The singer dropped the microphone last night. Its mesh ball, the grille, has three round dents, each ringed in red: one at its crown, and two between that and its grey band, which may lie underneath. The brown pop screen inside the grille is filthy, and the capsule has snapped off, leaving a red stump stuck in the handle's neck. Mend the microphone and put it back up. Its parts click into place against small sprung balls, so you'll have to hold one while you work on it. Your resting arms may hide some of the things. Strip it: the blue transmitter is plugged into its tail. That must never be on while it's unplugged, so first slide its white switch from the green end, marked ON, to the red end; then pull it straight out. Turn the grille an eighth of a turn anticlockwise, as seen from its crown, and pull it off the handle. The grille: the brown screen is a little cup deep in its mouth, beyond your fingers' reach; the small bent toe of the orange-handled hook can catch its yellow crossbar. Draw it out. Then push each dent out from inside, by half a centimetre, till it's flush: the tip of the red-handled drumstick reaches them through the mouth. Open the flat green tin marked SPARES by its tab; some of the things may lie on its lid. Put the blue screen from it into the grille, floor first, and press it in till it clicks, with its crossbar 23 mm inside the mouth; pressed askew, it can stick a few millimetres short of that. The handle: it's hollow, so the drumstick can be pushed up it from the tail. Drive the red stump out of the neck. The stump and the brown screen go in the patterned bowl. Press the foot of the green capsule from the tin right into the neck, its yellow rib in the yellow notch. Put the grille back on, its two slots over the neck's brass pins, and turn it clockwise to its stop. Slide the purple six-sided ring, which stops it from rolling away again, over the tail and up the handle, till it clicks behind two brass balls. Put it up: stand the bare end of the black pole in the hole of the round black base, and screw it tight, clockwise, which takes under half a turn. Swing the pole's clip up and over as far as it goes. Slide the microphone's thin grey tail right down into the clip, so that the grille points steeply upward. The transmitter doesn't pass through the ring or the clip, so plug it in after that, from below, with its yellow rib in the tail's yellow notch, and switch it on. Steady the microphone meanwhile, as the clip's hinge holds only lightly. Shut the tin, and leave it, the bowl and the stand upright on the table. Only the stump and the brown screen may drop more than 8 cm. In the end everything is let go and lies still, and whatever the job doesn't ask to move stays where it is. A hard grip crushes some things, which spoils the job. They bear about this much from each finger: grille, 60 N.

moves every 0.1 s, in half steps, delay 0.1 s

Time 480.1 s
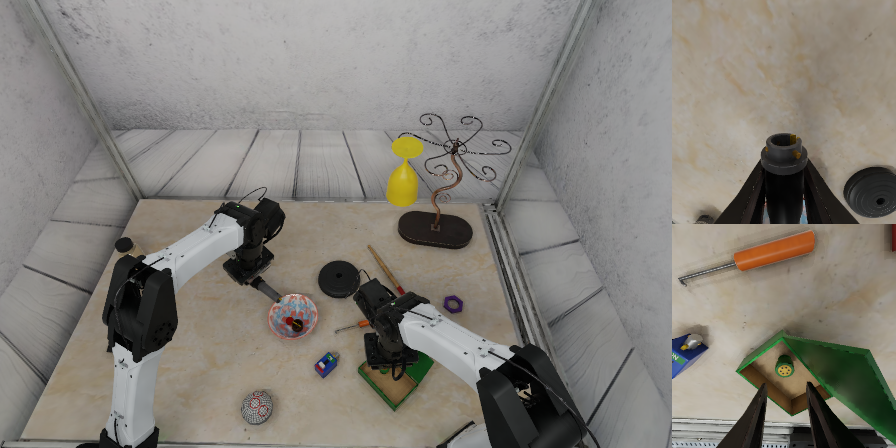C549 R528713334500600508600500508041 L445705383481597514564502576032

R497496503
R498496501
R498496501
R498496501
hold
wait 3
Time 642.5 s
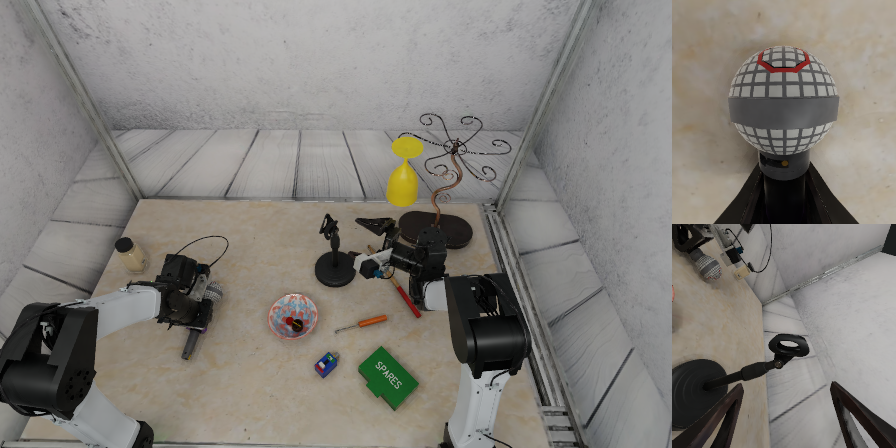C549 R510678394413501549518408535090 L416724366505594533599500485031

R489472466475534515495 L500432500
R486464463472538519495 L499412504
R494466471469542520493 L501422511507500498490
R501480475465546521500 L501442511509500498490
R503492476463548520495 L500466506
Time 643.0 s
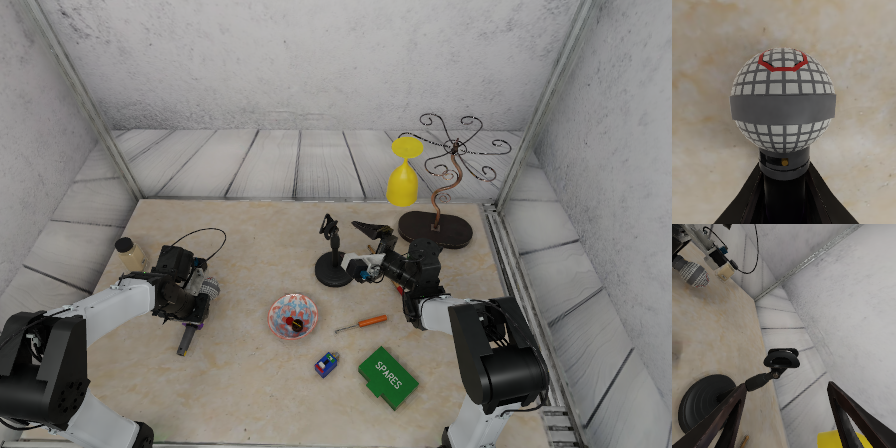C549 R506672387422502563533416543083 L416716365505595531599500485031

R505498476461548520500 L502474507
R507502475461550520495 L501472511507500498490
R511504476461550520500 L502470513507500498490
R514510475461550520495 L502472515509500498490
R516514473461550520500 L504474516509500498490
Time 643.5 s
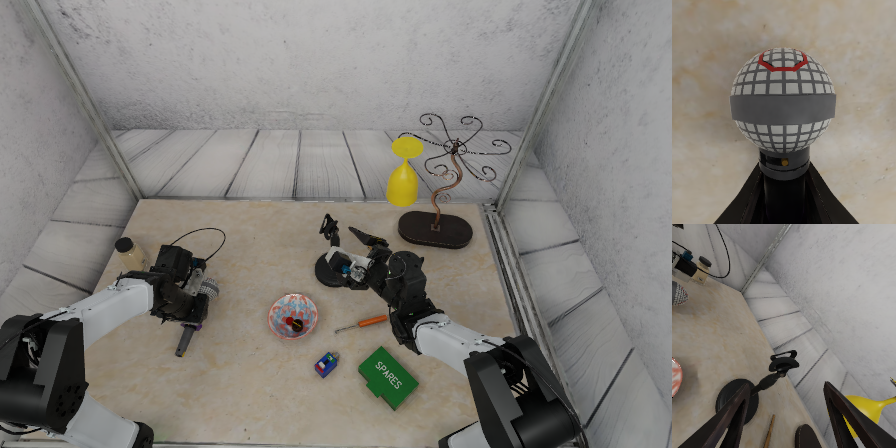C549 R503667381439508579553431548076 L416715365504595530599500485031

R516520473459552519500 L503484511
R517520472461552518500 L503494505
R516516473461552518495
R518506474465552519495
R518498474469552520494
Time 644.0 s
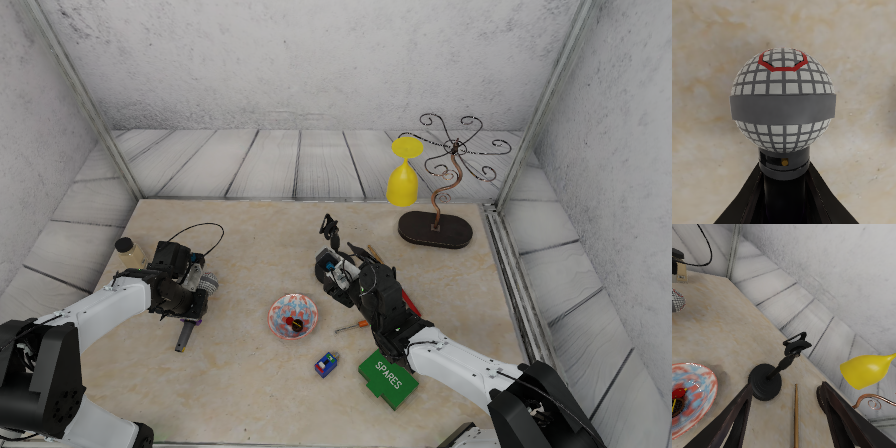C549 R501670373461525589573450546069 L416712366505594533599500485031

R519500472469552520500
R517506470469554520495
R518510468469554520500
R516518467469552520495
R518528468466552517500
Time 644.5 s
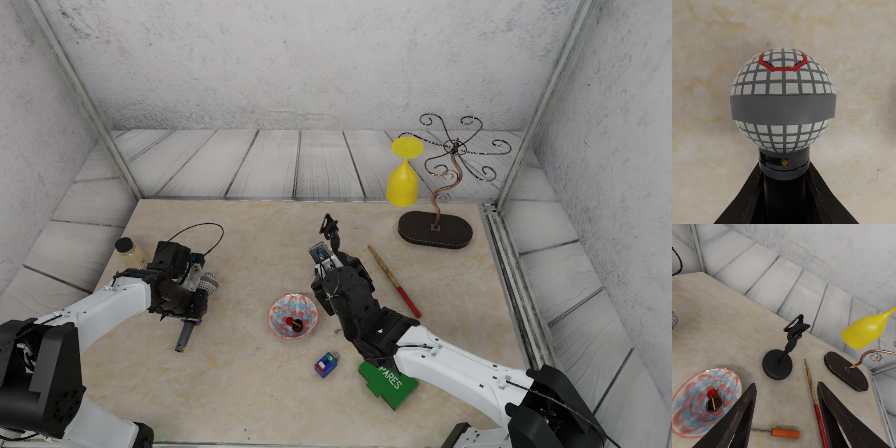C549 R499668367479537590588467534062 L416712366505594533599500485031

R516538465464552515495
R515538463466550515500
R516540461466550515500
R516542459466550515500
R514542458467550513500
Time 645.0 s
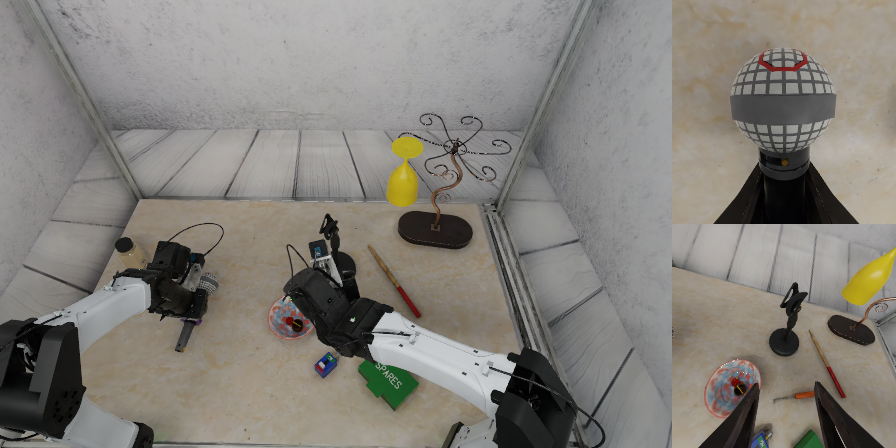C549 R497673361497555583598484515057 L416712366505594533599500485031

R515544456467548513500
R515546455467548513500
R514546452467548513500
R508550450467546513500
R507552448464544515500
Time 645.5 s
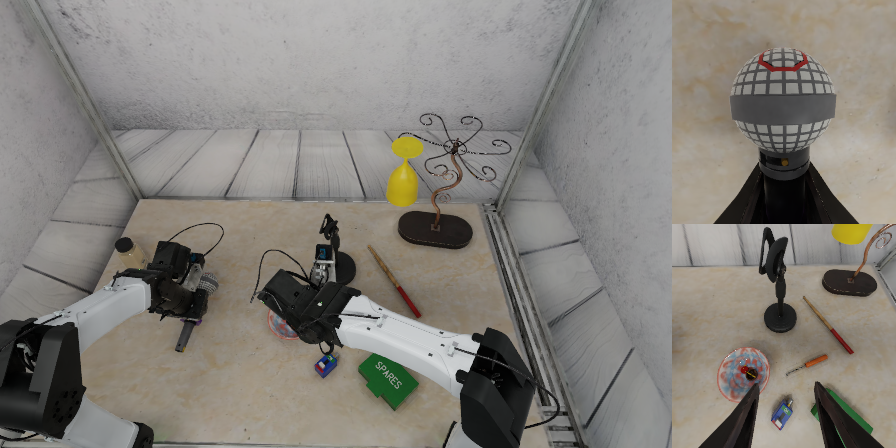C549 R496679355511571569599496488057 L416712366505594533599500485031

R507556448464542515500
R505556447464542515500
R501558448464542515500
R500558450463542514500
R498560449463542514500
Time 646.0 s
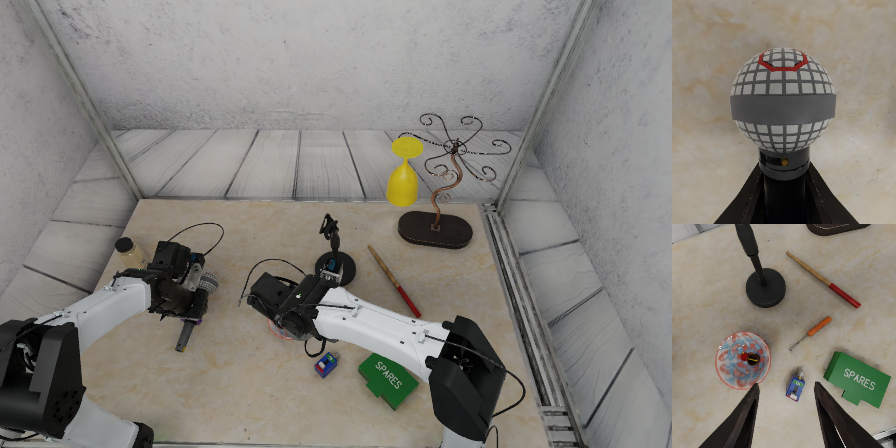C549 R495688348516585550593504463057 L416712366505594533599500485031

R498562449463542514500
R500562452465540513500
R500556456467536511500
R504548464472532509500
R508536471479522502500
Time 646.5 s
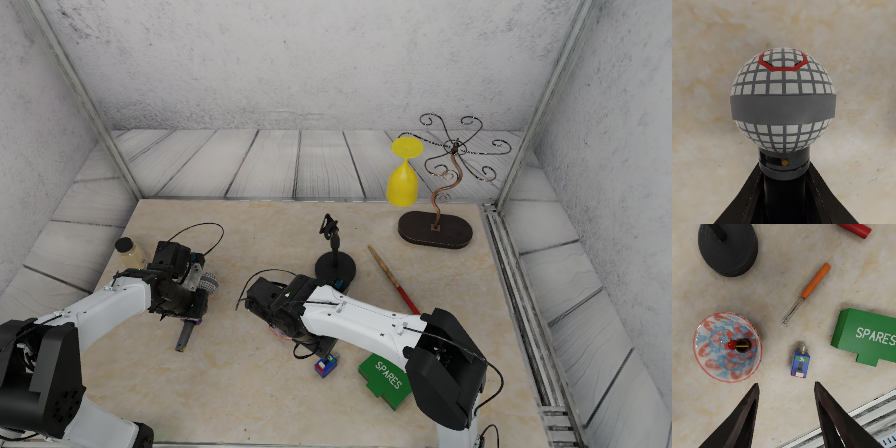C549 R492697341514595529581506442057 L416712366505594533599500485031

R512536474482516499500
R514536475482514497500
R515538477482512497500
R514538479484512497500
R514538479484512497500
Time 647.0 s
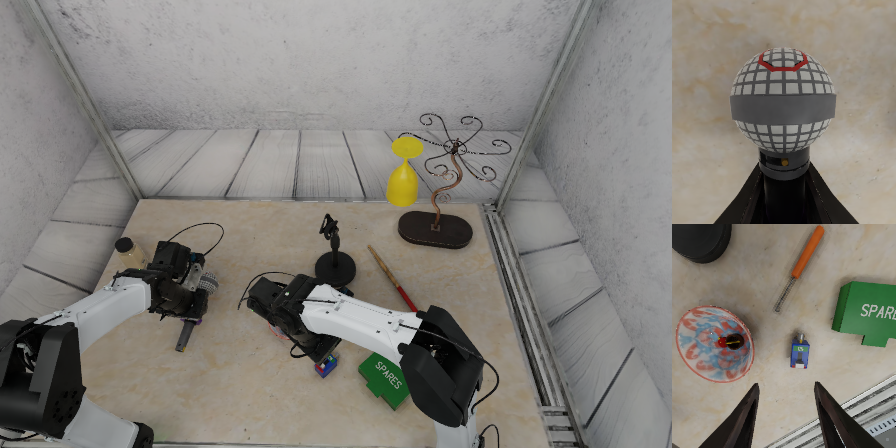C549 R491701338511597520574505433057 L416712366505594533599500485031

R513536479485510495500
R514536481485510495500
R515532484487506494500
R519526487490504493500
R518522489492502491500
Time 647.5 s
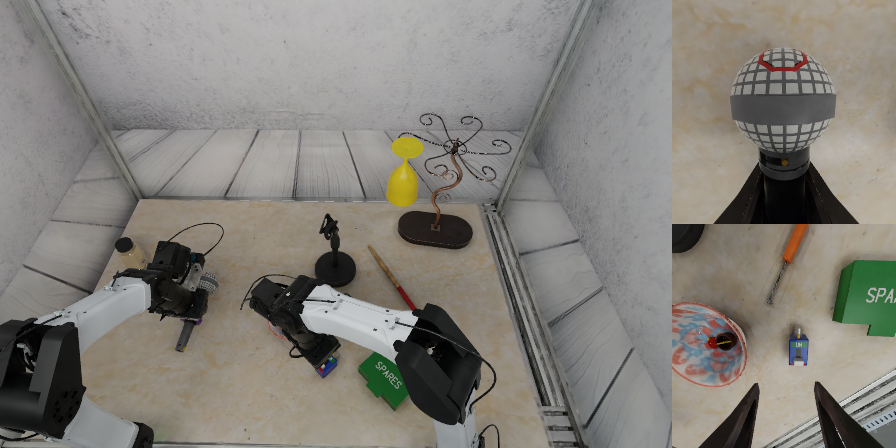C549 R490704337509599514570504429057 L416712366505594533599500485031

R518520489493502490500
R520520489493500490500
R520520489493500490500
R520516489495500490500
R515510492496500493500
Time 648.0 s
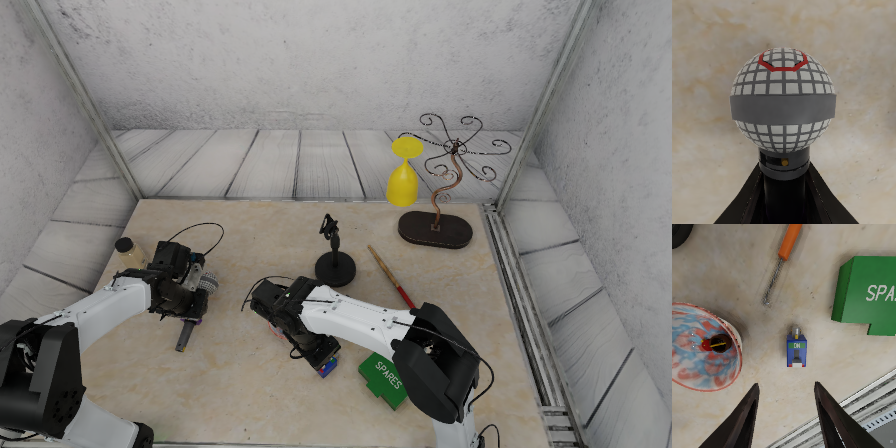C549 R491705336510599513569502428057 L416712366505594533599500485031

R510504495
R507500498
R504500499
hold
hold
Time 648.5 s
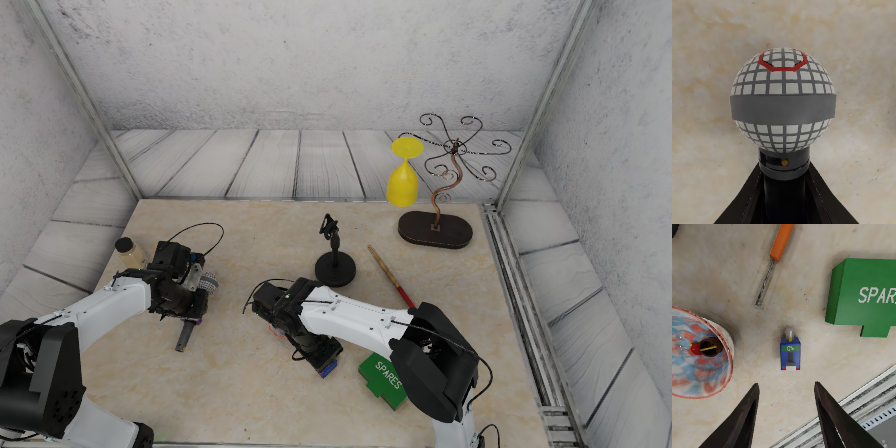C549 R492706335513599511569499428057 L416712366505594533599500485031

hold
R506528500
R511552497
R506550500499500502500
R496544507502500507500
R485538514505500512500
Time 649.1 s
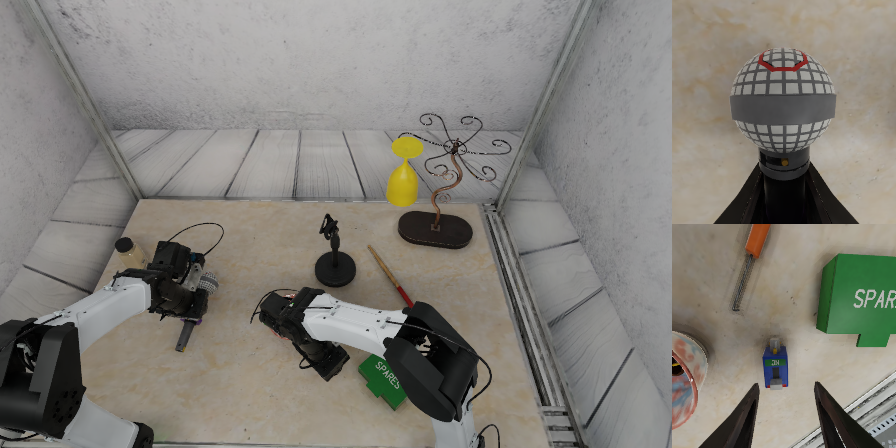C549 R496714333516598508568495427057 L416712366505594533599500485031

R486540511505498510500
R485532508504498509500
R483526509504498509500
R483520509504498509500
R485520508502498507500
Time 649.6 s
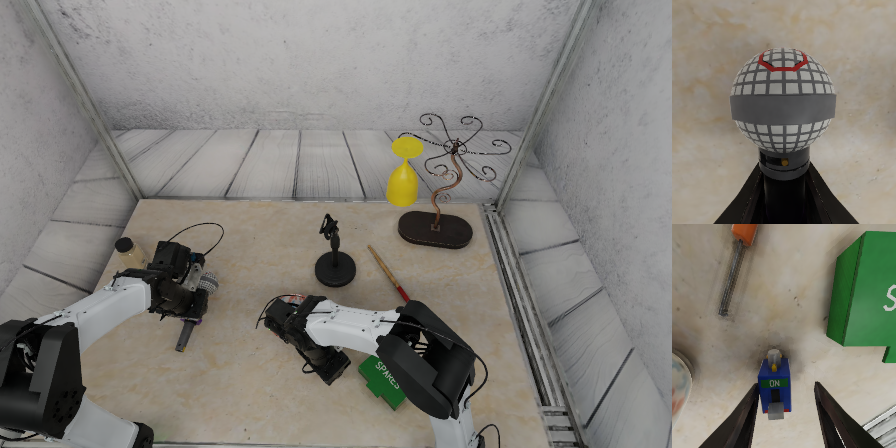C549 R497720334515598509568496427057 L416712366505594533599500485031

R485520508502496507500
R488518507502496507500
R488518507502498507500
R488514507502498507500
R486510506500498506500
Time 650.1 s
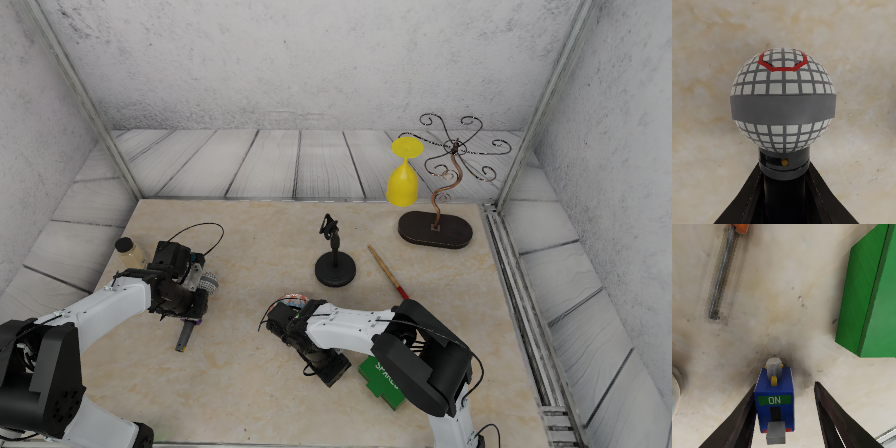C549 R497724334514599509568497427057 L416712366505594533599500485031

R488504505501498504500
R488502505501496504500
R488500505503496505500
R488498505503496505500
R489498503
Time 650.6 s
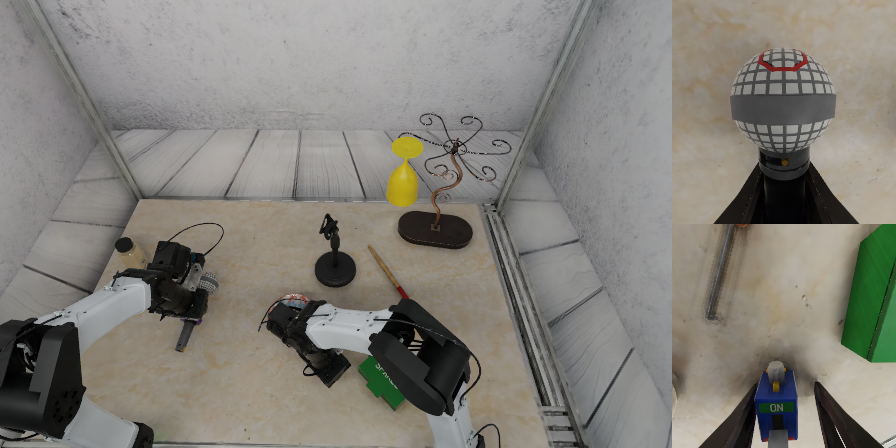C549 R496725334514599510568498427057 L416712366505594533599500485031

R493498502
R494498500
R496498501
hold
hold
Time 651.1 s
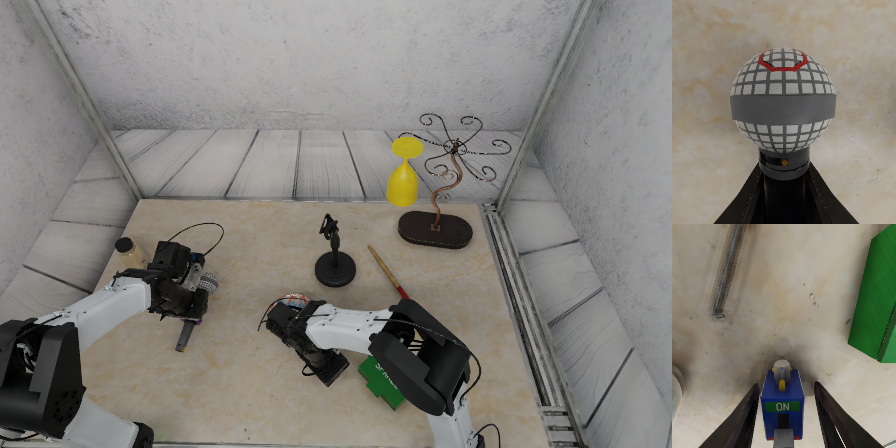C549 R495725335512599510569499428057 L416712366505594533599500485031

R498498499499502502460
R498498501499502502460
R498498501499500502478
R498498499500500500487
R498498499500500500487
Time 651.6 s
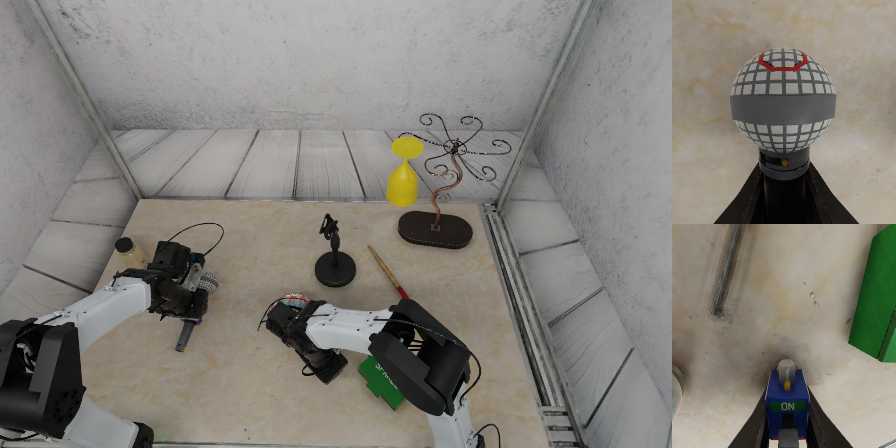C549 R495725335512599510569499428030 L416712366505594533599500485031

R498498499500500500486
R501464502 L530464513506508495490
R501430504 L559426526514514489490
R510420515506498502490 L574404532517516486490
R522420525512496501490 L572394538520514483490
R539432530515492500490 L562398529517510484490
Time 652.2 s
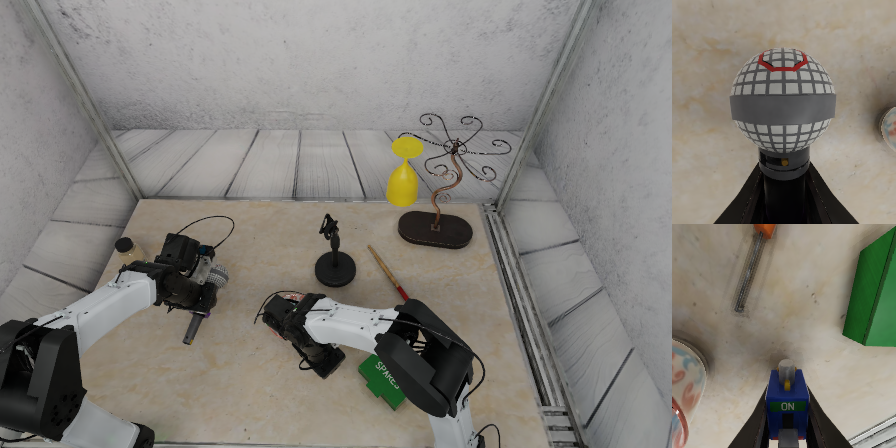C549 R494719336511599511569500428030 L424705370510592537598498478031

R537450530513492498490 L544424515512506487490
R540456541520490495490 L544426513512508487490
R545458551526486495490 L548420514513510485490
R555456562532484497490 L556406521517512484490
R546462555530486498490 L550414521517510484490
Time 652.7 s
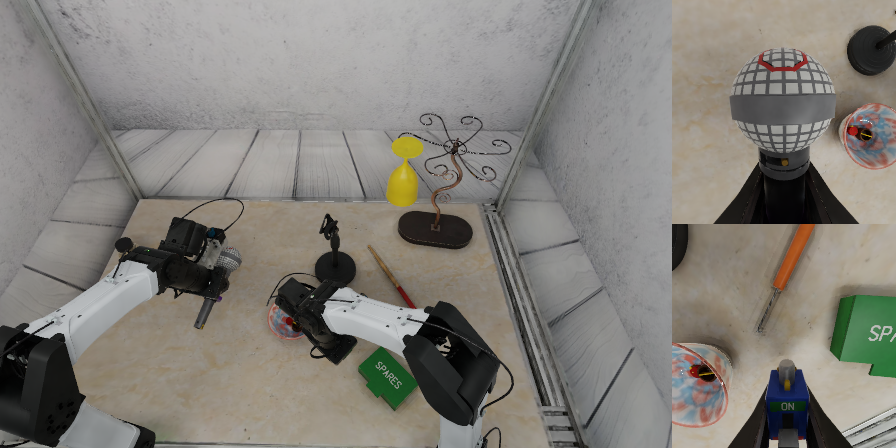C549 R500711342509598518572506431030 L433694373518589542596494472031

R537462559532486499490 L551416519517510484490
R530462561534484499490 L552414515515510484490
R533460564535482500490 L559404519517512484490
R529462557534486499490 L553414520517510486490
R525460557535486500490 L551418519515510486490
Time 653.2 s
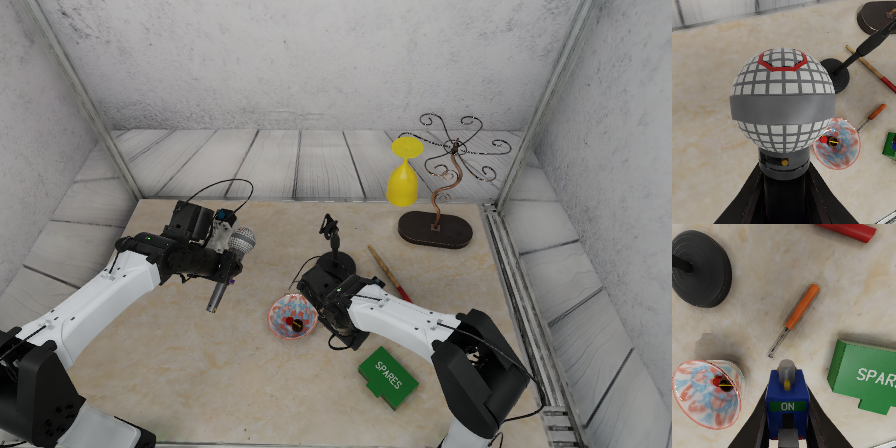C549 R508706351506595532577516438030 L444680377528583548593490464031

R520460560535484500490 L551426517512510487490
R523458563537484501490 L558420521513512485490
R519460558535488500490 L553432520510510486490
R513458556537486501490 L553432520510510486490
R511458555537486501490 L555430520512510487490
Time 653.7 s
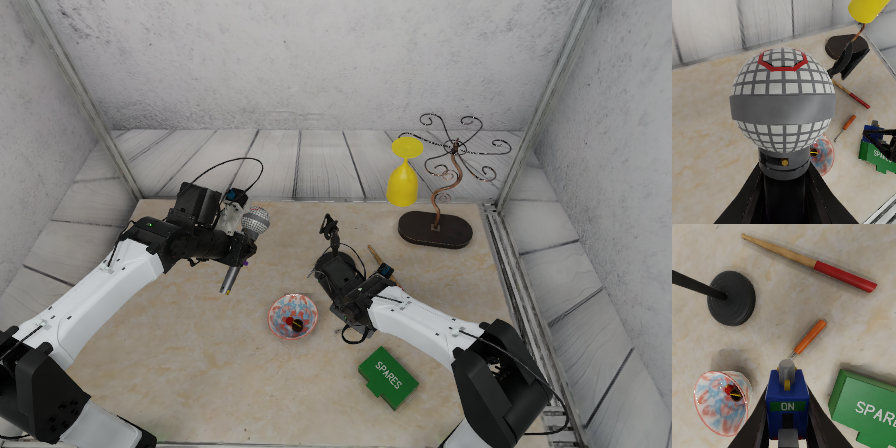C549 R512702359502589545582524448030 L453668380536577552589487457031

R512454560541484502490 L564420523515512486490
R511454555537490502490 L555428520513512485490
R505452554539488503490 L555428520513512485490
R503452555541488504490 L556428521513512485490
R505452556543486504490 L565422525515514484490
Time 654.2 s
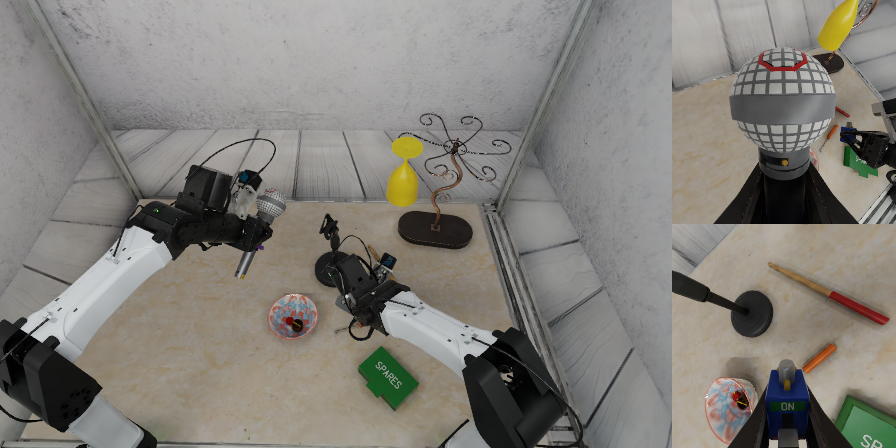C549 R514699365497582557586531460030 L463657383544571554585485450031

R502452551538490505490 L556432521515512486490
R495446551540488506490 L558432521515514484490
R489444551541486508490 L560428524517514484490
R491444552543486509490 L570420531520516481490
R489448545537488509490 L560430524518514482490
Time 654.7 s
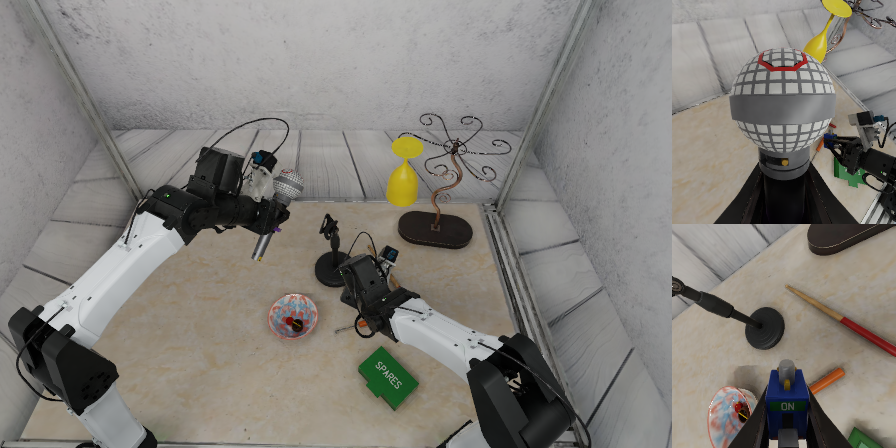C549 R516697372492573568589536471030 L474648388553564556581483443031

R483444543539486509490 L562432524518516482490
R479442544541484510490 L566428532521516479490
R479442544545484509490 L578420540525518478490
R482444539539486509490 L566430530523518480490
R476442539541486510490 L569434535525520478490
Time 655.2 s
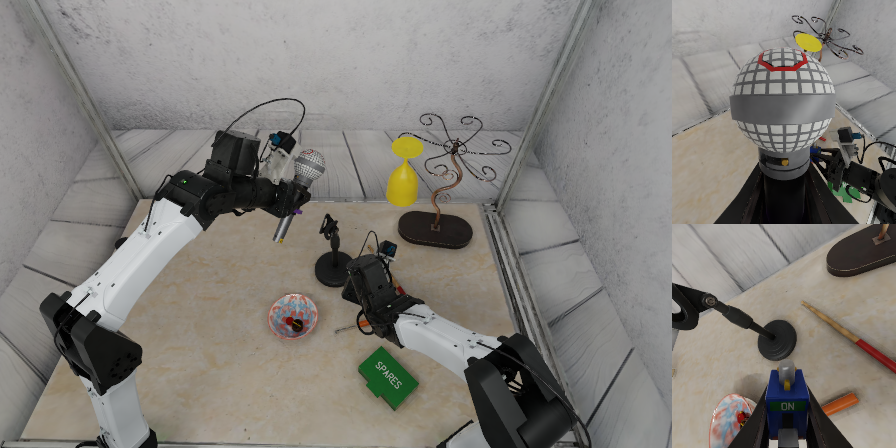C549 R514695377485562577590541485030 L485640393562556555574482436031

R474442540543486510490 L572436540528520477490
R470446539545484511490 L583432551533522474490
R476454533537488509490 L563440539529518479490
R475456530537486509490 L562452543529520479490
R472450531541486510490 L561458549531522478490
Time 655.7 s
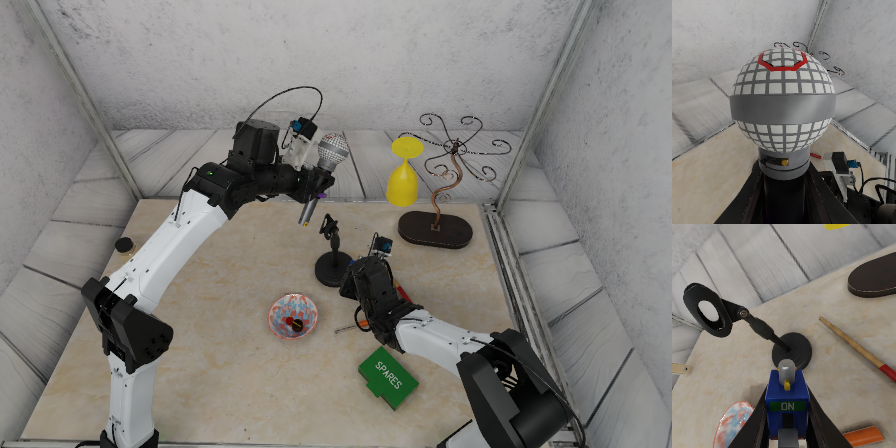C549 R511691381477549584590544499030 L497637401571546554567480428031

R468452532543484509490 L569458562537522473490
R474454526537488509490 L557464548531520478490
R470448525539486509490 L546474543531518480490
R467446521541486510490 L535472537531518480490
R465450519539486509490 L530466538534518477490
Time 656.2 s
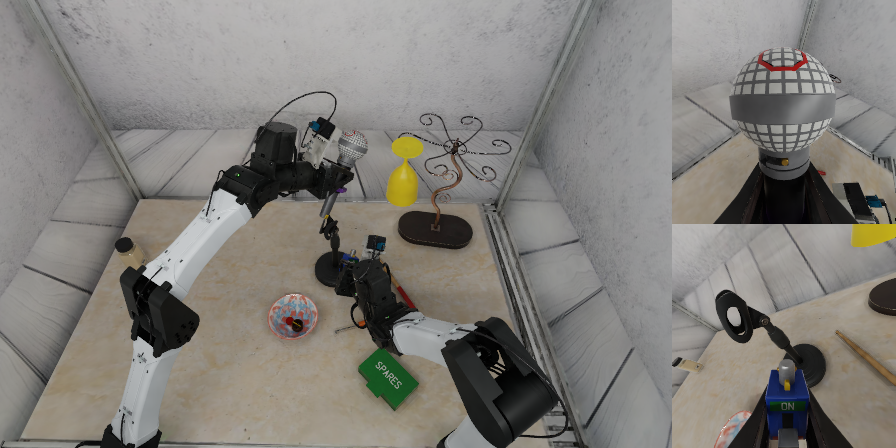C549 R506689385470536588589544512030 L508641410579536550558481421031

R469454514537488509490 L527470537533516479490
R476452512533490510490 L520474533528512483490
R472450509533490510490 L510482522524510488490
R471454506533488510490 L503484511520508489490
R470458504531488509490 L498482506519506491490
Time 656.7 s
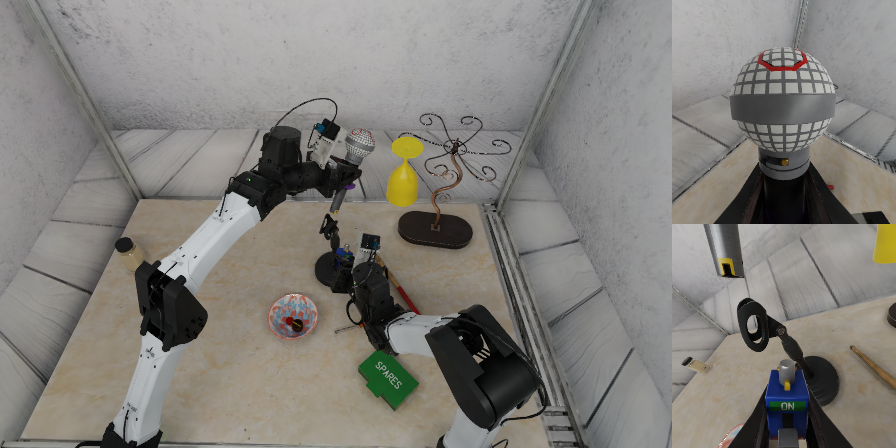C549 R502687388464524590587543523030 L512644415584527547552483416031

R470460502529488508490 L493476502517504491490
R470458502529490508490 L490452499522504490490
R470456502529490508490 L489432495525504486490
R473458500529490508490 L486430492524504488490
R479456500524492509490 L486430492522504490490
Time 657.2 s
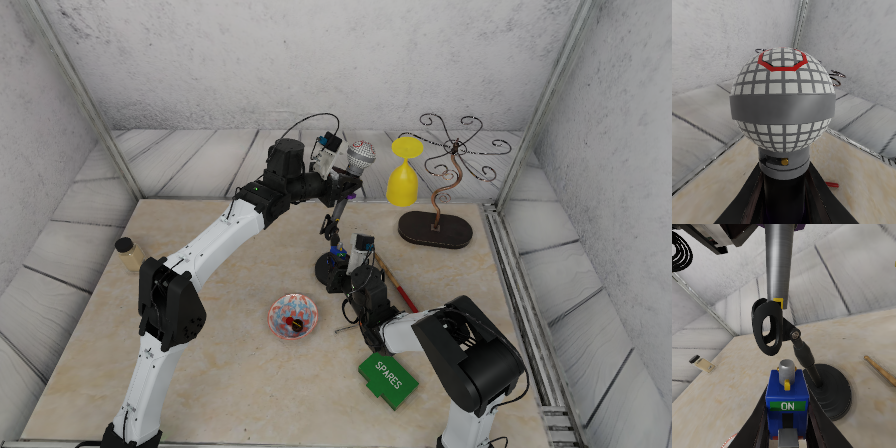C549 R499688389460517590586541530030 L513652416584528546551482416031

R484454497522494511490 L487432494519502491490
R487456496518496509490 L489432495519502491490
R488460497516496509490 L489432495519502491490
R488464497515496506490 L489432495519502491490
R490464497515496506490 L489432495519502491490
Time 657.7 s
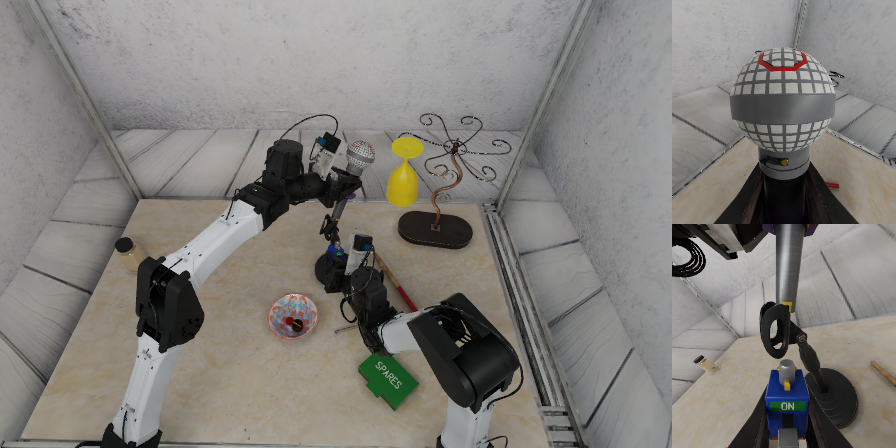C549 R498686389458513590585541533030 L512651416585527546551483416031

R490468497513496506490 L490434493517502492490
R494474498511498505490 L492444493514502494490
R496482499507498504490 L497460495510502495490
R500490500 L501484498505502497490
L504502501
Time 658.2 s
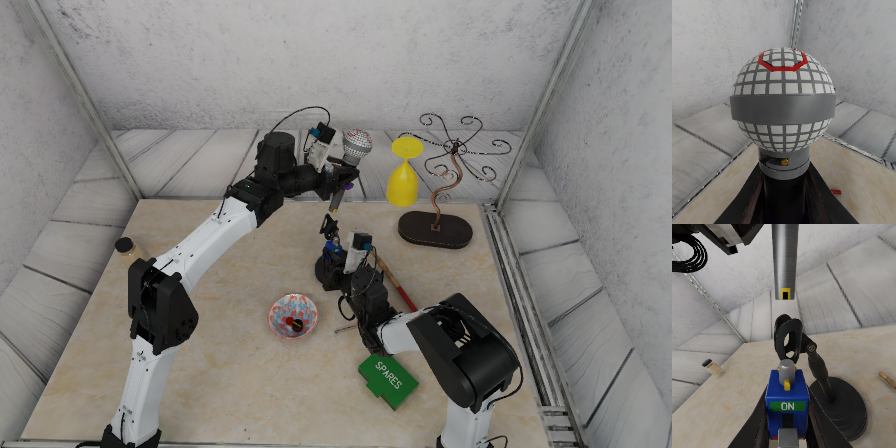C549 R496682389456507590583541537030 L511642415586519547550488414031

L503510503
R502504501 L503512503
R502504501 L501510504
R502504501 L501510504
R502504501 L501510502
R502504501 L501512502
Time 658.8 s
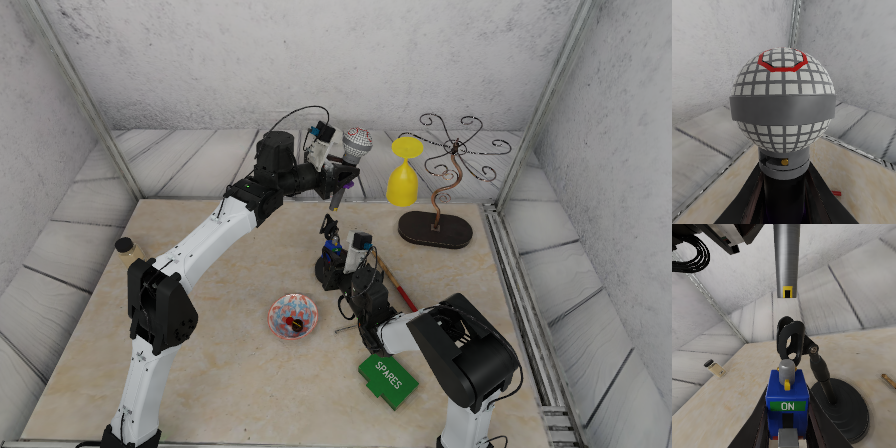C549 R496681389456506590583542538030 L511641415586518547549489414031

R502504501 L501514504
R502504501 L501514504
R502504501 L501514502
R502504501 L501514502
R502504501 L501516502
R502504501 L501516502
R500504500 L501514504
L501514502
L501514502
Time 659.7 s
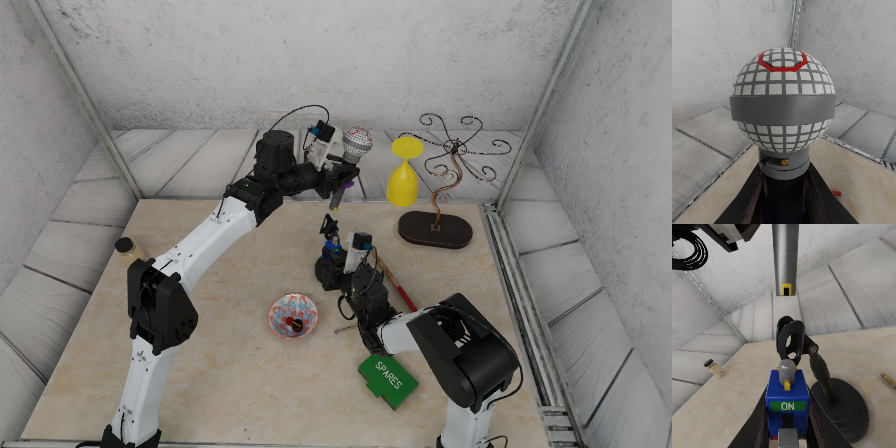C549 R496682389456506590583541538030 L511641415586519547549488414031

L501510502
L501506502
L499504502
hold
hold
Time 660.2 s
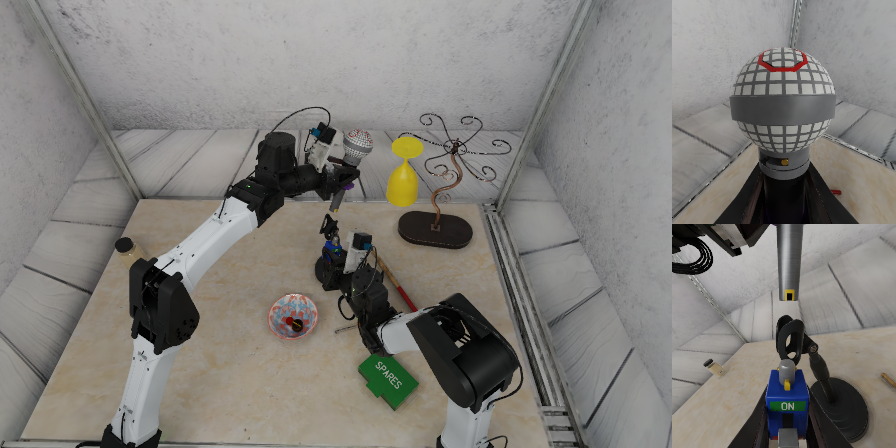C549 R496682389456506590583541538030 L511643415586520547550488414031

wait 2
R504502501 L497502497
R506500502500502500490 L495506494
R504502501 L495506494
L493498490505500497490
L491480487510500495490
L491470487512500493490
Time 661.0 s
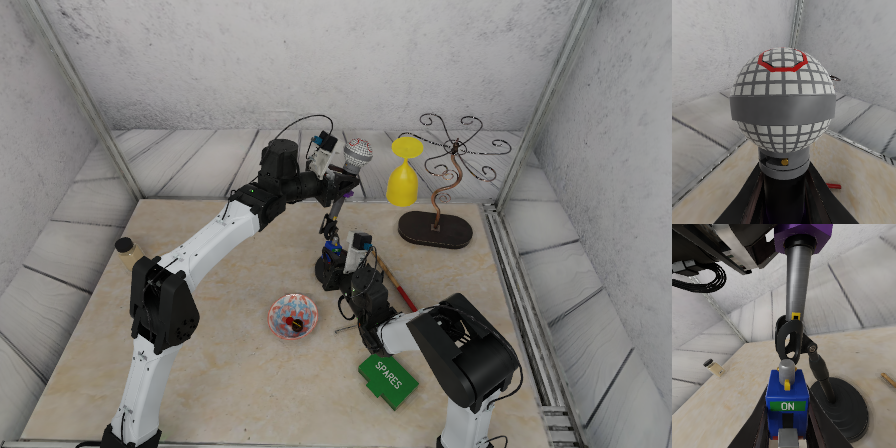C549 R496682389456507590583541538030 L511650415586523546550486414031

L488462484510500493490
L486470483508500494490
L486472483507500496490
L484478483
L484486485
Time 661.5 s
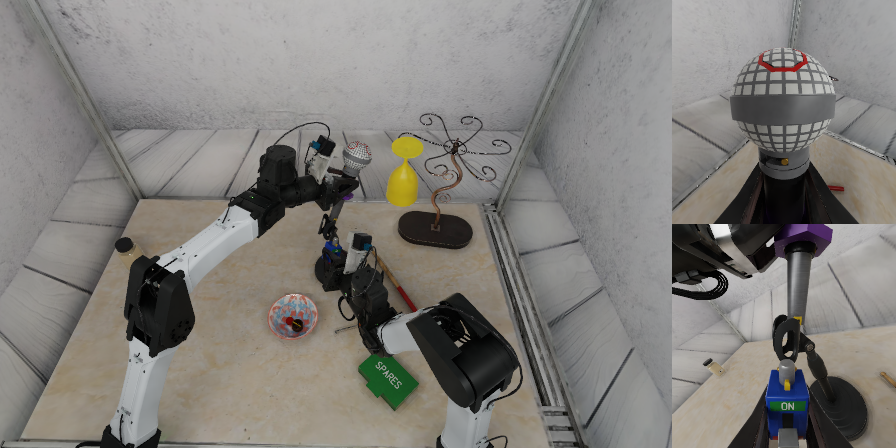C549 R496682389456507590583541537030 L511650414586519546549488414031

L484488485
R500500500 L500500500
L500500500
hold
hold
